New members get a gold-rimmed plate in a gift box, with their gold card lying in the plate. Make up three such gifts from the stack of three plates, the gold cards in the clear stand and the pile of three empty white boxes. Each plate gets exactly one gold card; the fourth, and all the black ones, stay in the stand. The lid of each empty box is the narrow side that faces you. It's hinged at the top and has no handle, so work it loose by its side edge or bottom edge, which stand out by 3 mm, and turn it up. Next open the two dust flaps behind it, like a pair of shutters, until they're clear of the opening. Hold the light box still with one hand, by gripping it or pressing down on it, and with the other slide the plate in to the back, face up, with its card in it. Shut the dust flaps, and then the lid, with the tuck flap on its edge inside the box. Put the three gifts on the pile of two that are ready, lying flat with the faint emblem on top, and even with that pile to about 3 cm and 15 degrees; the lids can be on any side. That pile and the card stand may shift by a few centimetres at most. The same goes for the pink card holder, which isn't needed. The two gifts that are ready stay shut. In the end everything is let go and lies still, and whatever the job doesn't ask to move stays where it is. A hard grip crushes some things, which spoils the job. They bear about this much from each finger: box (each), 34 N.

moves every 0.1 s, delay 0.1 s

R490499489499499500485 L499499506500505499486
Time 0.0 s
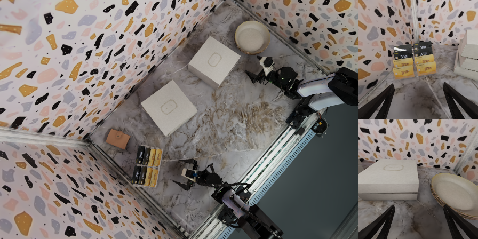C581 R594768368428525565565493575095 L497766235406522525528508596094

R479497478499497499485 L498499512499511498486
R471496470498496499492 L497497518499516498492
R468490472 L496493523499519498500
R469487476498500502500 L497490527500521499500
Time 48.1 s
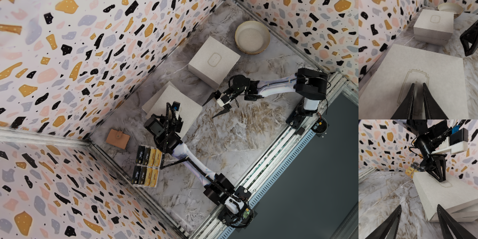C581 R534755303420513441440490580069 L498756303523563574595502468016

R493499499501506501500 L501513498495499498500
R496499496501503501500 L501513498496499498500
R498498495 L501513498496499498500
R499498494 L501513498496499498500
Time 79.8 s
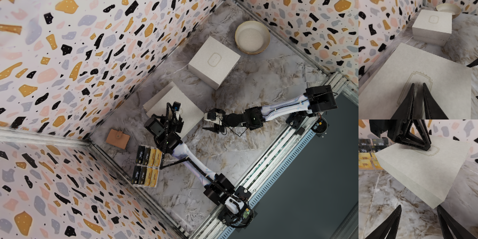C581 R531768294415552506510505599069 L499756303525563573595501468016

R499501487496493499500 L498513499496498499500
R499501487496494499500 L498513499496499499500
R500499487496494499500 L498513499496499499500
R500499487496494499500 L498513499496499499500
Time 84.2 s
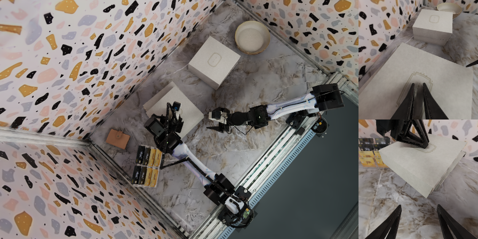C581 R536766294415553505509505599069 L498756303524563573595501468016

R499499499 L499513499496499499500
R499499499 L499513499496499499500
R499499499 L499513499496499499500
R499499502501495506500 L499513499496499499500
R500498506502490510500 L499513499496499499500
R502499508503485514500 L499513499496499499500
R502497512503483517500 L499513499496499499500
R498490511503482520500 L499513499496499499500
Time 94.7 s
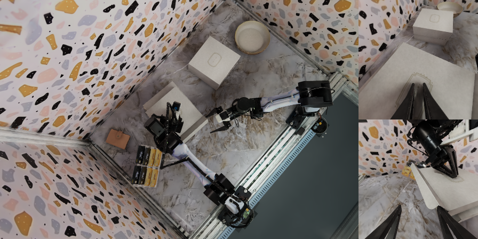C581 R534758286411517457456500590069 L498756303524564573595501468016

R491487508500506506500 L500513500497499499500
R493492507501505504500 L500513500497499499500
R494497505501504501500 L500513500497499499500
R494497508501505501500 L499513500497499499500
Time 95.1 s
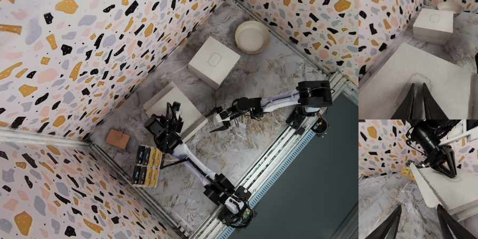C581 R534758287411517459458500591069 L498756303524564573595501468016

R493497512501508501500 L500513500497499499500
R493497515502510502500 L500513500497499499500
R493496517502511502500 L500513500497499498500
R493496519502512502500 L500513500497499498500
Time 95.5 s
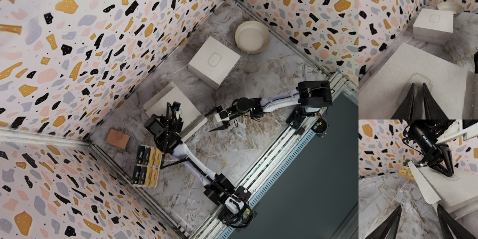C581 R533759289409518463462499592069 L498756303524564573595501468016

R493495521502513502500 L500513500497499499500
R493495522502514502500 L500513499497499498500
R493494523502514503500 L500513499496499498500
R493494522502513503500 L501513499496499498500
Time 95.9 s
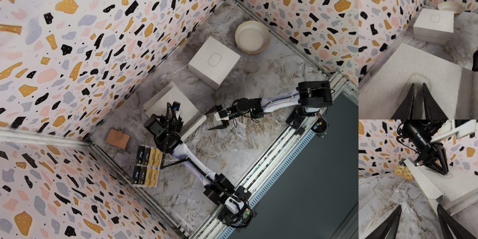C581 R532759291407519469468498595069 L498756303523564573595502468016

R493493523502513503500 L501513499496499498500
R492492523502513503500 L501512498496499498500
R492492523502513503500 L502512498496499498500
R493492520502511503500 L502512498496500497500
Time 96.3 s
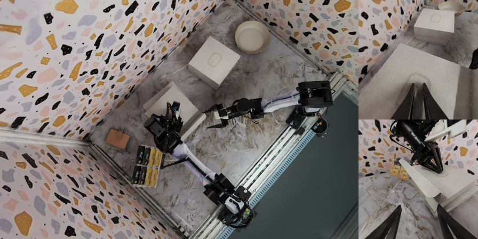C581 R532760294405519475474497596069 L498756304523564574595502469016

R494493518502510503500 L502513498496500497500
R495492514501507503500 L503512498496500497500
R496492510501505503500 L502512498496500497500
R496492508500503503500 L502512498496500497500
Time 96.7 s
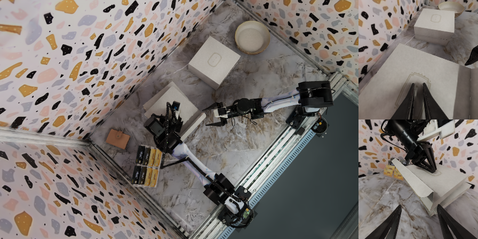C581 R531760296404519481480496598069 L498756304523564573595502469016

R496492507500502503500 L503512498496500497500
R497493505500502503500 L503512498497500498500
R497493503 L502512498497500498500
R497493501 L502512498497500498500
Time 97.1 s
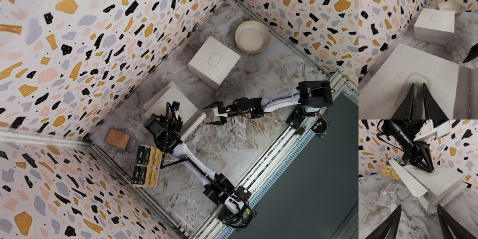C581 R531759298403519483482496598069 L498756304523564573595502469016

R498494500 L503512498497500498500
R498496499 L503512498497500498500
R498496499 L503512498497500498500
R498497499 L502512498497500498500
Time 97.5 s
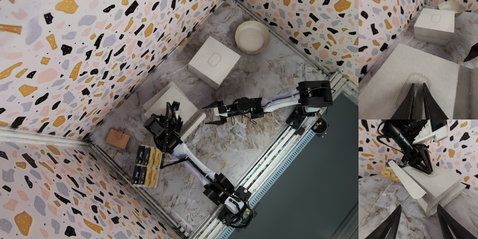C581 R531758298403517484483495598069 L498756304523564573595502469016

L502512498497500498500
L502512498497500498500
L503512498497500498500
L503512498497500498500
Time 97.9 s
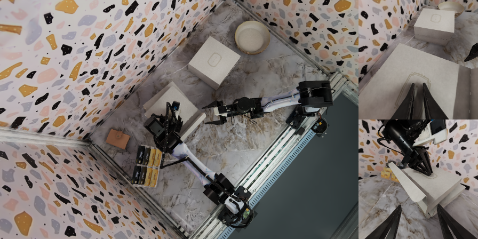C581 R530757298403516484483495598069 L498756304523564573595502469016

L502512498497500498500
L503512498497500498500
L502512498497500498500
L502512498497500498500
R496500508501505500500 L502512498497500498500
R491499515502510500500 L503512498497500498500
R490499521502513501500 L503512498497500498500
R491503524502515500500 L503512498497500498500
R495510523502515498500 L502512498497500498500
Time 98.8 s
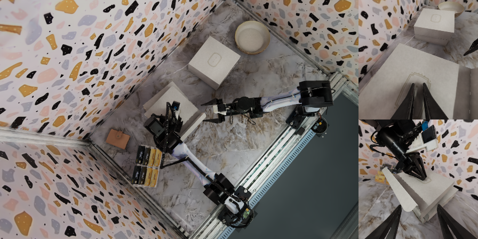C581 R528753303401512493492494599069 L498756304523564573595502469016

R497513523502514497500 L503512498497500498500
R498514521502513497500 L502512498497500498500
R499515520502513496500 L502512498496500498500
R499516518502512496500 L503512498497500498500
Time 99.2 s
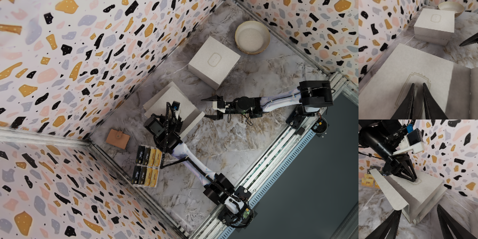C581 R527752308401511506505492600069 L498756304523564573595502469016

R499516516502510496500 L502512498497500498500
R499516516502510496500 L502512498496500498500
R499516519502511496500 L503512498496500498500
R498516522502513496500 L503512498496500498500
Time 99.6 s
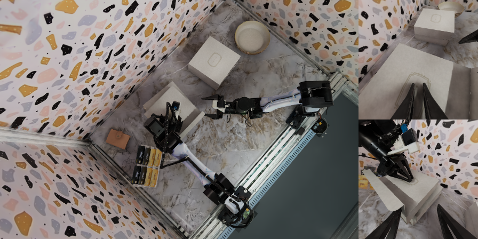C581 R527752309401511509508492599069 L497756304523564573595502469016

R498516524502513496500 L503512497496500498500
R499516522502512496500 L503512497496500497500
R500517519502510496500 L504512497496500497500
R500517517501509496500 L504512497496500497500
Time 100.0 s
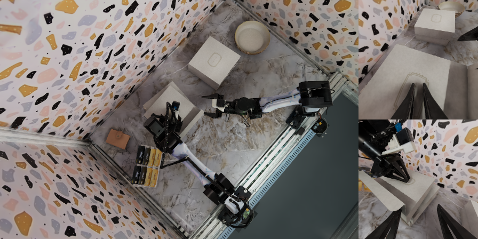C581 R527752311402511514513491599069 L497756304522564574595503469016

R500517516501508496500 L504512497496500497500
R500517515501508496500 L504512497496500497500
R500517515501507495500 L504512497496500497500
R500516513501506496500 L504513497496500497500
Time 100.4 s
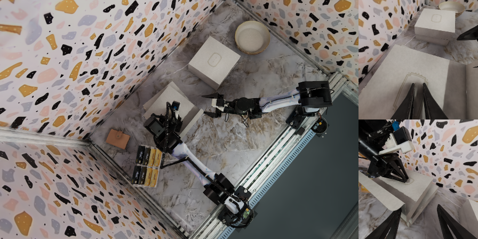C581 R527753312402511517516490598069 L497756304522564574595503469016

R501514510501504496500 L504513497496500497500
R501511508501503496500 L504513497496500497500
R501509506500502497500 L504513496496500497500
R501507505500501497500 L504513496496500497500
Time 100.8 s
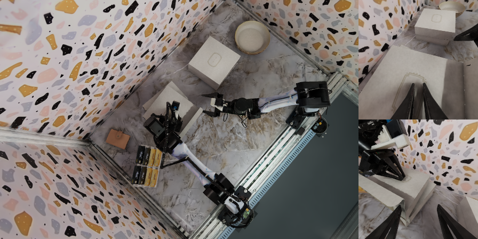C581 R527754314403512520519490598069 L497756304522564574595503469016

R501506504 L505513496496500497500
R501506504 L505513496496500497500
R501504502 L505513496496500496500
R501502499 L505513496496500496500
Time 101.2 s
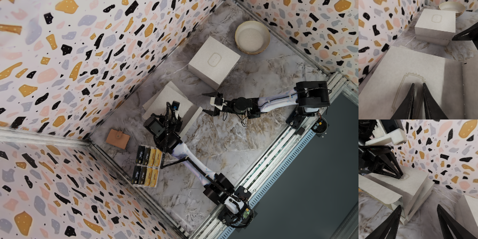C581 R527756316403514522520489597069 L497756304522564574595503469016

R500500497 L505513496495500496500
R500499496 L505513496495500496500
R500498496 L505513496495500496500
R500497496 L505513496495500496500
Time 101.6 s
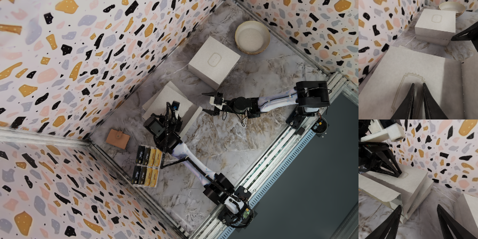C581 R527757316404515522521489597069 L497756304522564574595503469016

R500497496 L505512496495500496500
R500497496 L505512496495500496500
R500497496 L505512496495500496500
R500497496 L505513496496500496500
R511498494 L505512496496500496500
R522500492 L505513496496500496500
R531500485 L505512496496500497500
R532489478500499505500 L505512496496500497500
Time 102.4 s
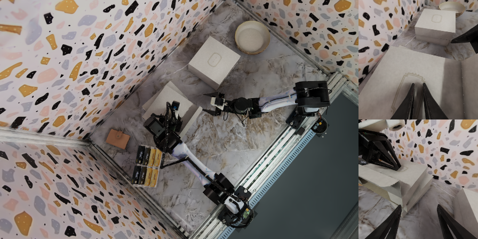C581 R533764317405522523521487597069 L497756304522564574595503469016

R520478464499498509500 L505513496496500497500
R509478451499497510500 L505513496496500497500
R502481454498498509500 L505513496496500497500
R499487456498499507500 L505512496496500497500
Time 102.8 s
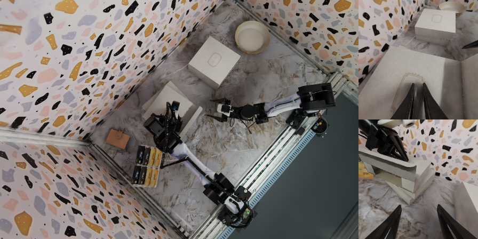C581 R538763305404519521519486597069 L497756304522564574595503469016

R496492458497499505500 L505513496496500496500
R494494461497499504500 L505513496496500496500
R487494458495496501500 L505512496496500497500
R481494458493494498500 L505512496496500497500
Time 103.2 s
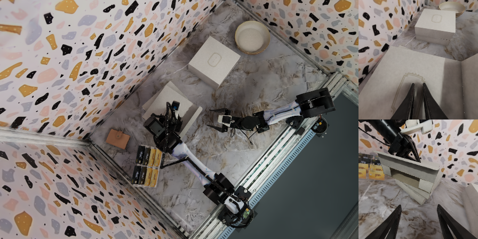C581 R536763295404517520518487597069 L497756304522564574595503469016

R480496464493493497500 L505512496496500497500
R480501461493491494500 L505512496496500497500
R479507457493488491500 L505512496496500497500
R481508457494488491500 L505512496496500497500
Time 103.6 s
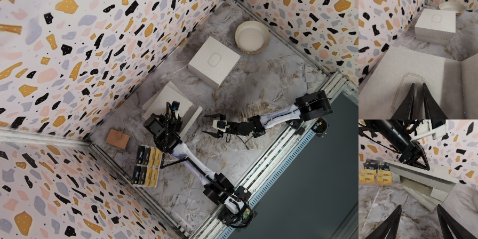C581 R528760287403520516515493599069 L497756304522564574595503469016

R478507456494487492500 L505513496495500497500
R479508458494488492500 L505512496496500497500
R481508462494489493500 L505512496496500496500
R483506468496491494500 L505512496496500497500
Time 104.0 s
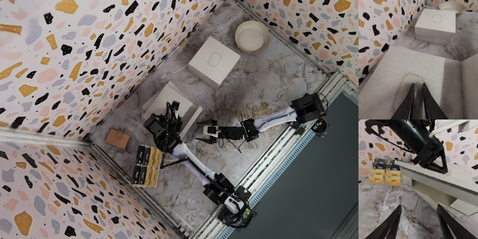C581 R520761279404526507507497600069 L497756304522564574595503469016

R485505473497493496500 L505512496496500497500
R485503476498494497500 L505512496496500497500
R487503478498494498500 L505512496496500496500
R490501480498495499500 L505513496495500496500
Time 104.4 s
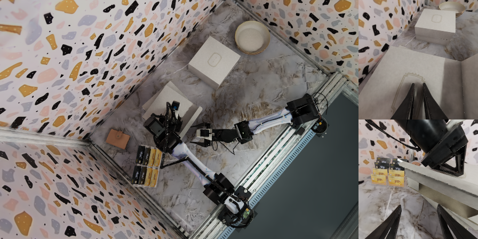C581 R514763276405530505504498600069 L497756304522564574595503469016

R491499481498495499500 L505512496496500497500
R492497481498495500500 L505512496496500497500
R492496481498495500500 L505512496496500497500
R492497481498496500500 L505513496496500496500
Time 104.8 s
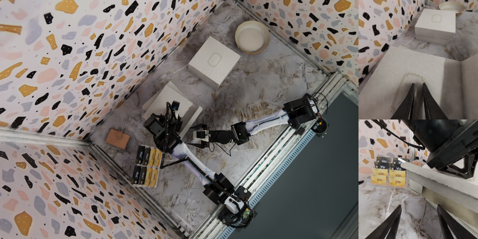C581 R511763275405530504504499600069 L497756304522564574595503469016

R493498482498496500500 L505512496496500496500
R496498483498496500500 L505512496496500497500
R499498484498496500500 L505512496496500497500
R500496484498496500500 L505513496496500497500
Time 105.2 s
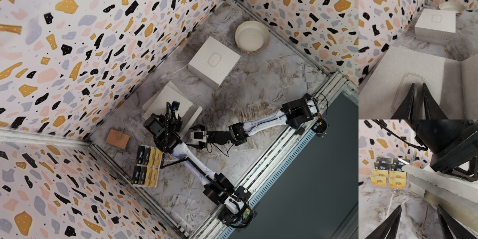C581 R509764274405531504504499600069 L497756304522564574595503469016

R500495484498496501500 L505512496496500497500
R500496488499497501500 L505513496496500497500
R501498490 L505513496496500497500
R501500493 L505512496496500497500
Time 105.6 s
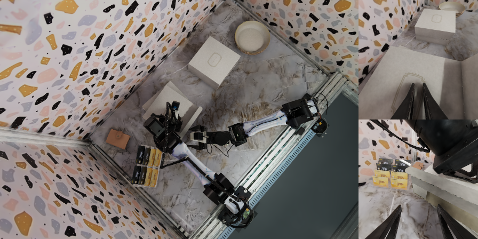C581 R509763272405530502502500600069 L497756304522564574595503469016

R500499496 L505512496496500496500
L505512496496500496500
L505512496496500497500
L505512496496500497500
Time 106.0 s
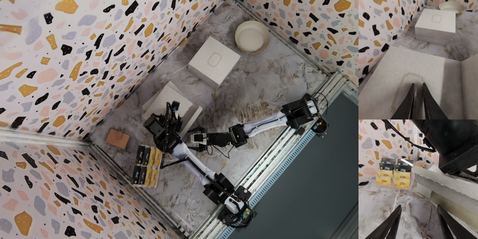C581 R509763271405530501501500600069 L497756304522564574595503469016

L505512496495500497500
L505512496496500497500
R496500502 L505512496496500497500
R491501504 L505512496496500497500
R488501505 L505513496495500497500
R487503505 L505513496495500496500
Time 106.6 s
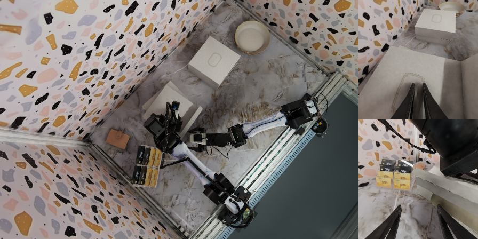C581 R507762270404529500500500600069 L497756304522564574595503469016

R487504508 L505512496496500496500
R486504511 L505512496496500497500
R488505509 L505512496496500497500
R490504504 L505513496496500497500
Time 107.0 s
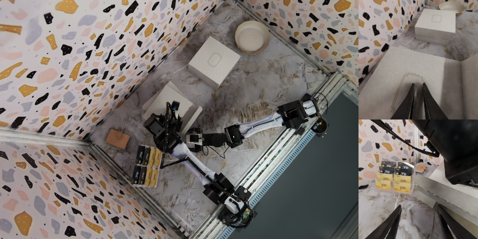C581 R503763270404528500500501600069 L497756304522564574595503469016

R492504499 L505512496496500497500
R493502496 L505512496495500497500
R493500494 L505513496495500496500
R493498493 L505512496495500496500
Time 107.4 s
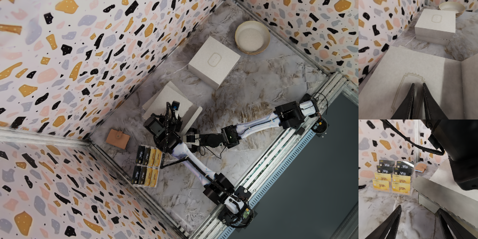C581 R500765269405530500500501600069 L497756304522564574595503469016

R494496497 L505512496496500497500
R497496500 L505513496496500497500
R502496501 L505513496496500497500
R505496499 L505513496496500497500
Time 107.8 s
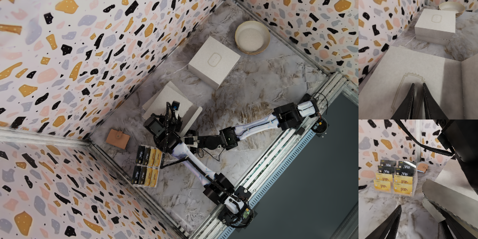C581 R499764267405531499499501600069 L497756304522564574595503469016

R508496497 L505512496496500497500
R510496495 L505513496496500497500
R511496492 L505512496496500497500
R510493492 L505512496496500497500
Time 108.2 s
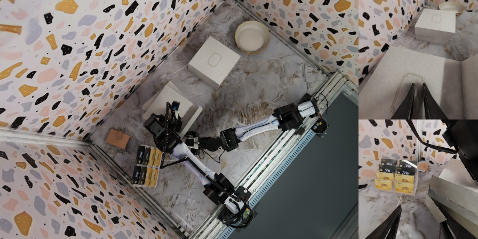C581 R501766265405532499499499600069 L497756304522564574595503469016

R507490491 L505513496496500497500
R505489490 L505512496496500497500
R502489490 L505512496496500497500
R499489491 L505512496496500497500
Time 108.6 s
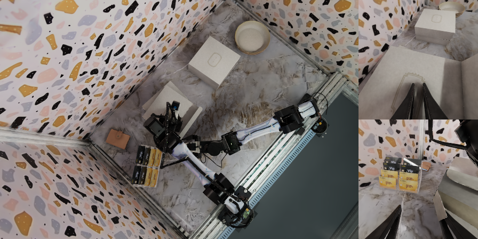C581 R502766260405531499499499600069 L497756304522564574595503469016

R497491492 L505512496496500497500
R498498497 L505512496496500497500
R498505499 L505512496496500497500
R497509499501502497500 L505512496496500497500
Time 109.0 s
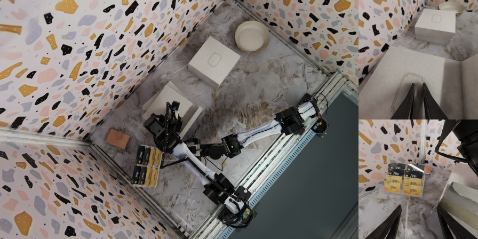C581 R501762258404528499499501600069 L497756304522564574595503469016

R495506497 L505512496496500497500
R495505496 L505513496496500497500
R498504498 L505512496496500497500
R500504500 L505512496496500497500
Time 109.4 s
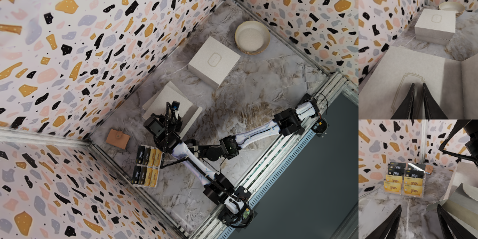C581 R499762256404529499499501600069 L497756304522564574595503469016

R501505502 L505512496496500497500
R501503503 L505513496496500497500
R501503503 L505512496496500497500
R501503503 L505512496496500497500
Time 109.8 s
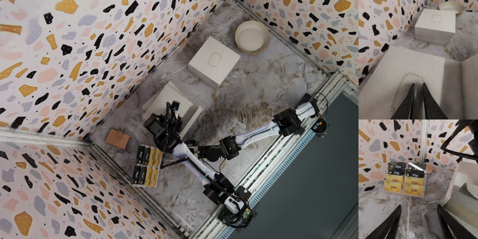C581 R499763256405530499500500600069 L497756304522564574595503469016

R501502502 L505512496496500497500
R501502502 L505512496496500497500
L505512496496500497500
L505512496496500497500
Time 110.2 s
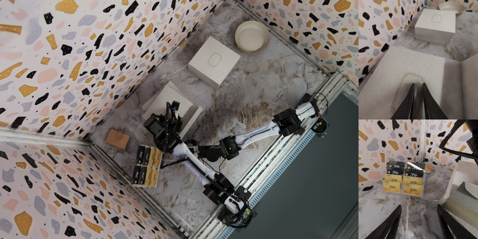C581 R499763256405530501501500600069 L497756304522564574595503469016

L505513496496500497500
L505512496496500497500
L505512496496500497500
R496502496 L505512496496500497500
R492502492 L505512496496500497500
R492501492 L505512496496500497500
R496500495 L505512496496500497500
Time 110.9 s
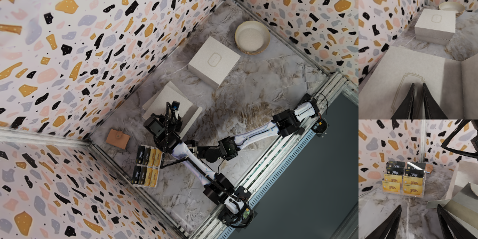C581 R498764255405530501501500600069 L497756304522564574595503469016

R512493497 L505512496496500497500
R524485497500501501500 L505513496496500497500
R532484506500509501500 L505512496496500497500
R531468514498516505500 L505512496496500497500
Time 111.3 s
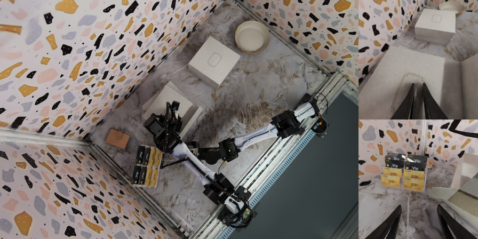C581 R504772255407538503502496600069 L497756304522564574595503469016

R523456523496523509500 L505512496496500497500
R519458532496527510500 L505513496496500497500
R519467537497529508500 L505512496496500497500
R521478540499530505500 L505512496496500497500
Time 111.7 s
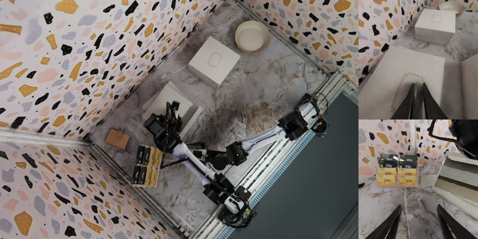C581 R510766259408532522523498597069 L497756304522564574595503469016

R523484541499530503500 L505513496495500497500
R525484540500530502500 L505512496496500497500
R526481538500529503500 L504512496496500497500
R526479536500529504500 L505513496495500497500
